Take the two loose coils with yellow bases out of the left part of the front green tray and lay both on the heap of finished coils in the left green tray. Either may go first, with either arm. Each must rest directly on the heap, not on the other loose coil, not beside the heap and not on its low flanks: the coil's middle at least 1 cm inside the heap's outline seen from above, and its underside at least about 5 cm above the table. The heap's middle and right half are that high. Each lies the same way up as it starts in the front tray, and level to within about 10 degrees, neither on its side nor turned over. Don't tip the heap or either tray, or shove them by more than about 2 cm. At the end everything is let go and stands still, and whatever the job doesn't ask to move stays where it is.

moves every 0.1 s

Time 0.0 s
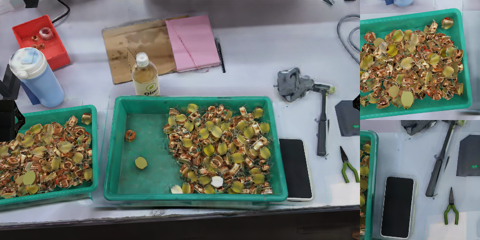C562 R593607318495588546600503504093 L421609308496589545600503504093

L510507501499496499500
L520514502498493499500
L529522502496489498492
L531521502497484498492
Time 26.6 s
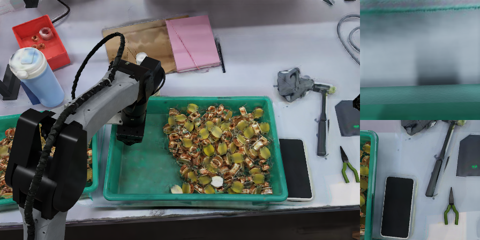C562 R593607318495588546600503504093 L469677333479598498505503600057

L498511505
L497509504
L497509503
L497509503
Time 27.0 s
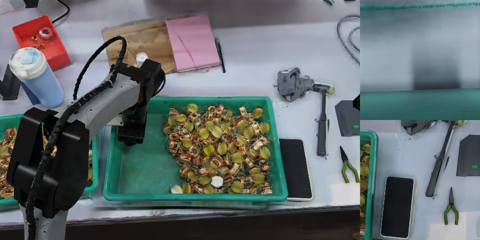C562 R593607318495588546600503504093 L469679334480598499505502600057

L496511502
L496508502
L497505502
L497503503
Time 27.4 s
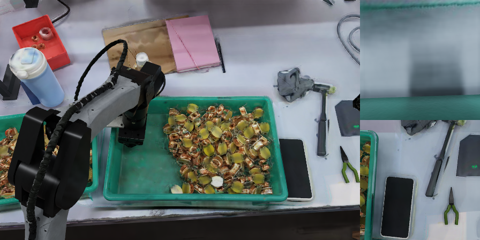C562 R593607318495588546600503504093 L469681334480598499505502600057

L497502503
L497502502
L497502502
L496502502
L496502502
L497502502
L497502501
L497502501
L497501501
L497501501
L496501501
L496502501
L497501501
L496501501
L496501501
L497501501
L497502501
L496501501
L497501501
L497501501
L496501501
L497501501
L496501501
L496501502
L497501501
L497501501
L497501501
L497501501
L496501501
L497501501
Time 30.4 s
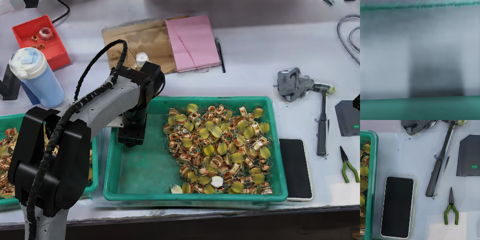C562 R593607318495588546600503504093 L469681334480598499505502600057

L497501501
hold
hold
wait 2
L499500501500500500495
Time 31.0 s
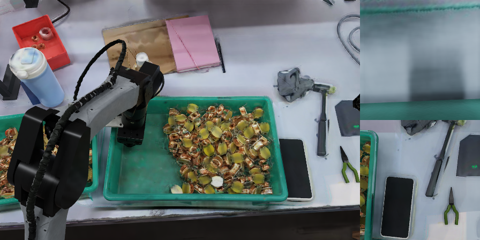C562 R593607318495588546600503504093 L469682334480598499505502600057

L499500501500500500495
L500500500500500500494
L500500500500500500494
L500500500500500500494
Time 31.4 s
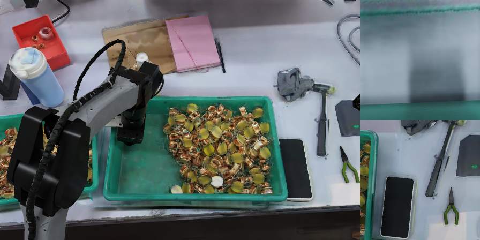C562 R593607318495588546600503504093 L468682334480598499505502600048

L500500500500500500494
L500500500500500500494
L500500500500500500494
L500500500500500500494
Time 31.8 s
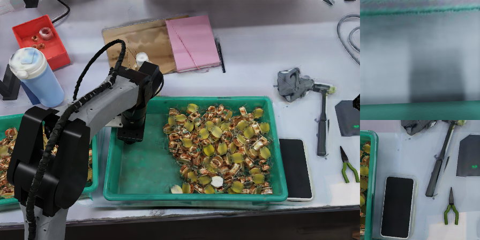C562 R593607318495588546600503504093 L468682334480598499505502600040

L500500500500500500494
L500500500500500500494
L500500500500500500494
L500500500500500500494
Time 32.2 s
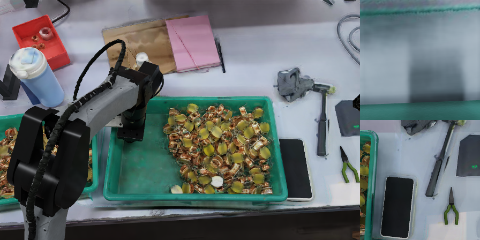C562 R593607318495588546600503504093 L468682334480598499505502600034

L500500500500500501495
L500500500500500501495
L500500500500500500507
hold
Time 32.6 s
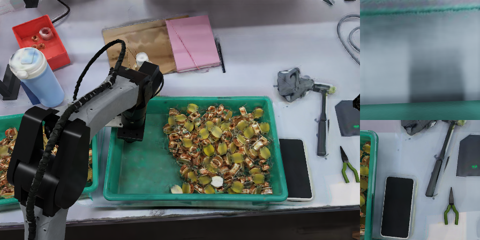C562 R593607318495588546600503504093 L468682334480598499505502600034

L500495500
L500491500
L500482500
L500474500
L501466501
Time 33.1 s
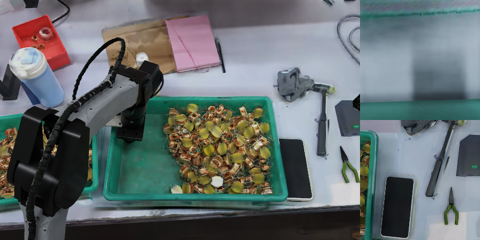C562 R593607318495588546600503504093 L468680334479598498505504600034

L501462502
L501459501
L500457500
L500455500
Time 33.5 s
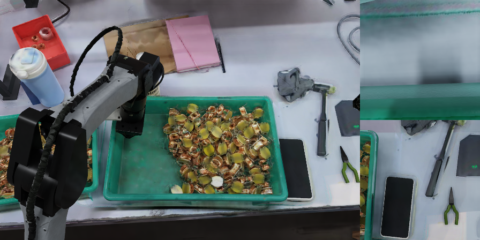C562 R593607318495588546600503504093 L468674334479598497505504600034

L500453499
L499452498
L498452498
L495453497
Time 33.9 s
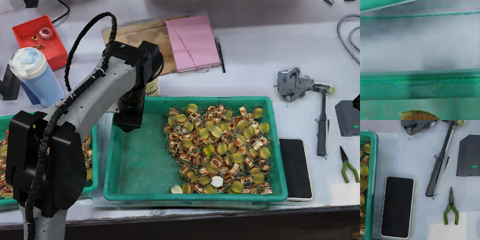C562 R593607318495588546600503504093 L469665335479598497505504600034

L492454497
L487456496502506499500
L484457496502513499500
L480461495502520499500
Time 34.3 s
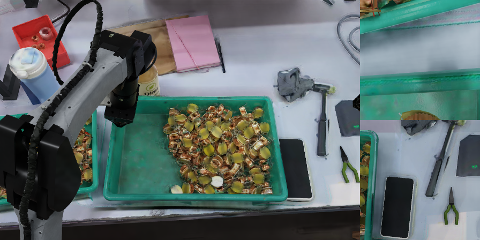C562 R593607318495588546600503504093 L465658335480598497511505599034

L477465496503525499500
L475472496503529500500
L474478498503531500500
L475483502504532499500
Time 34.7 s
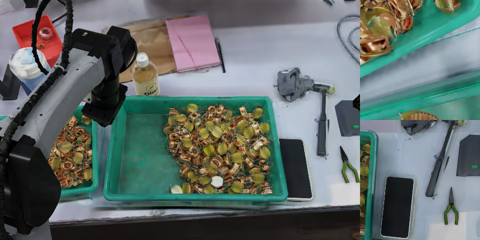C562 R593607318495588546600503504093 L457653332481598500536507593034

L476485505505532499500
L477486506506532499500
L479486507506533498500
L480486507507533498500
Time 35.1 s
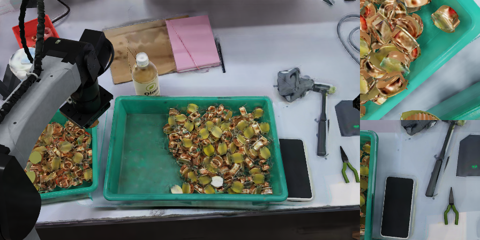C562 R593607318495588546600503504093 L447653330482598504560508579034

L480485507507533497500
L480486507507533497500
L481487508507533497500
L482490508507534497500
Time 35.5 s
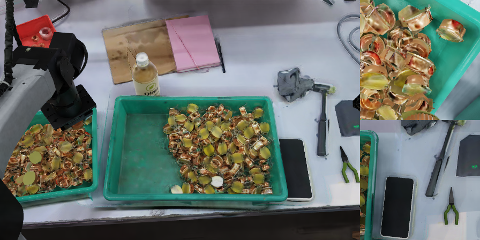C562 R593607318495588546600503504093 L438653329487599508581506559034

L483492508507534498500
L484495508507534498500
L487496509508532498500
L493494511508525498500
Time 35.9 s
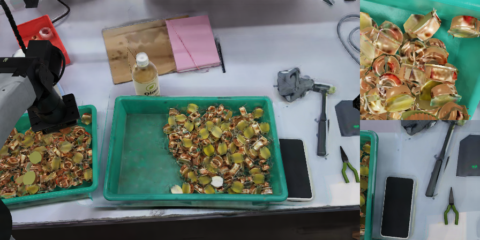C562 R593607318495588546600503504093 L431657328492599509594505534034

L498494511509517498500
L501493512509511498500
L500495510509506498500
L499494510509503498500
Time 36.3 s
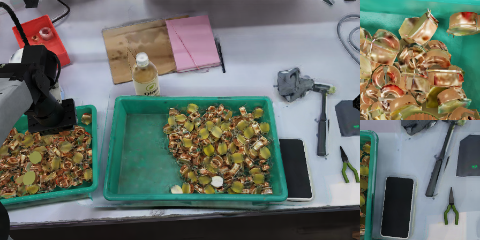C562 R593607318495588546600503504093 L430660328494599510597504523034

L500492511509502499500
L501491511509501499500
L501492512509501499500
L501493510508501499500
